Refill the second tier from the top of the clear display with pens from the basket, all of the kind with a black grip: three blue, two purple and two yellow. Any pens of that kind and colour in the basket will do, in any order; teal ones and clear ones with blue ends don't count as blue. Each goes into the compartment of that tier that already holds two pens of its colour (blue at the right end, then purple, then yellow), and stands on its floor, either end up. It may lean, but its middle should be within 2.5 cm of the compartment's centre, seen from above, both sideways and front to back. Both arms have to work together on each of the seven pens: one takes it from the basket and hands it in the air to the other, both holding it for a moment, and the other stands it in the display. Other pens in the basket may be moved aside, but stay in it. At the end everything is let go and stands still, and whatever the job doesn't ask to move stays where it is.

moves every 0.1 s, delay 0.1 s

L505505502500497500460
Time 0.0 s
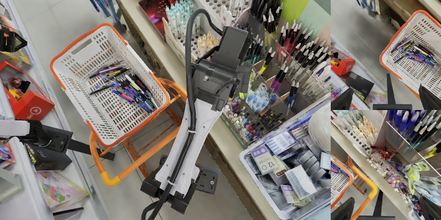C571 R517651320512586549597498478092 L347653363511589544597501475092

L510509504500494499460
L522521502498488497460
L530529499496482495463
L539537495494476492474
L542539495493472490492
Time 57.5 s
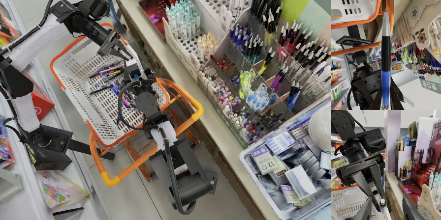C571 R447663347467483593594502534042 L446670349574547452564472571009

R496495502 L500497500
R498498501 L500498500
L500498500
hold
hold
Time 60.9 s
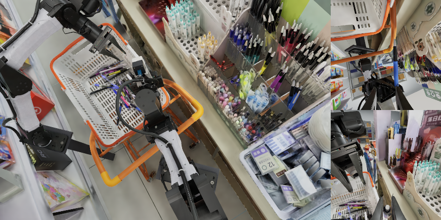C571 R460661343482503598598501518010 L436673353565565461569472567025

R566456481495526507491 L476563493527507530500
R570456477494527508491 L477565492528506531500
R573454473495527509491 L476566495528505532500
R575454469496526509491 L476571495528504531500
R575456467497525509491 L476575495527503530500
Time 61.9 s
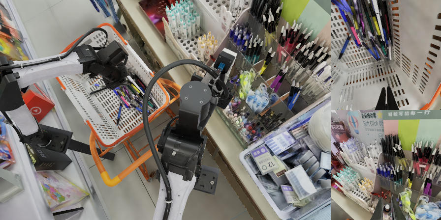C571 R521632317549527583584510447010 L429718347521597508588477542001

R574485474491517503491 L472597490503501514500
R574490480490515502491 L469588489499500514500
R573494484490514502491 L469578490498501514500
R561498491491511502491 L472564493497500513500
R553500493492510502491 L474555496496499513500
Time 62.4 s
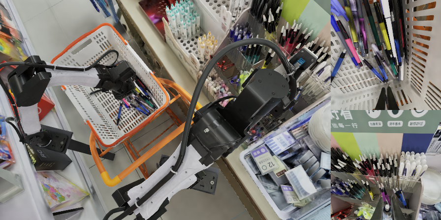C571 R558627308570540559562505422010 L426748347515598512589481542001

R537500495494507501491 L476546496497499512500
R527497495496506499491 L481538501498499510500
R514498495497504499491 L487526502500499507500
R508499495498503499491 L490520502500500505500
R505500495498503500491 L489517500500500505500
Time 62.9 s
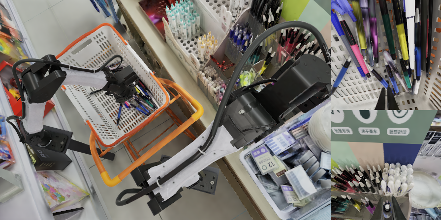C571 R568627308572544554559503419010 L422756347508599509589489543001

R504500495498503500491 L489517499500500505500
R504501495498502500491 L489518499500501505500
R504502495 L489518498500501505500
R503502496 L490515498500501505500
R502501498 L493509499500500504500
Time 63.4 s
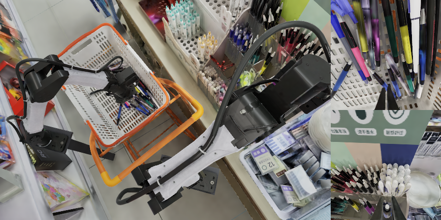C571 R569627308572544553558502419010 L421759347506599509590491543001

L496504499
L498501500
hold
hold
hold
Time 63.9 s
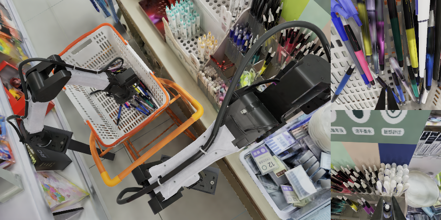C571 R569627307573545552557501418010 L420760347504599509590493543001

R500503500 L498511501499499501508
R500506500501500499491 L496522502498498503508
R500511500 L494521501497498504500
R499519499500499499491 L497511501
R497524498 L501500502
R495525498 L503497502
